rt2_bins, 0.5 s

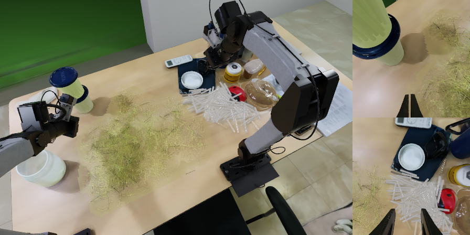R 341 -361 228, 44 3 -90, 5 -100 -1, 37. L 410 193 101, 61 -39 -69, -62 -77 -12, 5. Camera -107 -8 742, 48 -21 -85, -42 -91 -1

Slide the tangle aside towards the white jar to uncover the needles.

0 151 137 101 128 132 130 155 115 123 115 171 165 85 246
